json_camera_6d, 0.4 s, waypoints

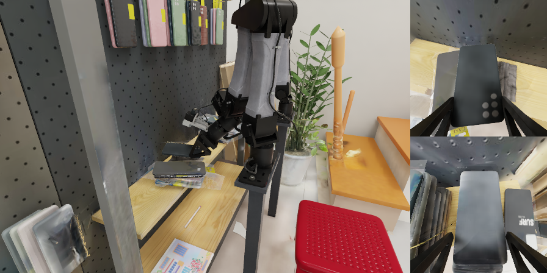R 143 -91 1188, -54 56 63, 55 -33 77, 92. L -36 44 798, -70 57 42, 19 -42 89, 77. Camera 448, -1 -92 -39
{"right": {"position": [0.143, -0.091, 1.188], "rotation": [-0.640, -0.758, 0.131, 0.551, -0.333, 0.766], "gripper": 0.092}, "left": {"position": [-0.036, 0.044, 0.798], "rotation": [-0.687, -0.703, -0.183, 0.193, -0.419, 0.887], "gripper": 0.077}}

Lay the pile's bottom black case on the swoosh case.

{"right": {"position": [0.144, -0.090, 1.188], "rotation": [-0.639, -0.757, 0.133, 0.551, -0.330, 0.766], "gripper": 0.092}, "left": {"position": [-0.050, 0.062, 0.763], "rotation": [-0.677, -0.669, -0.307, 0.037, -0.448, 0.893], "gripper": 0.066}}
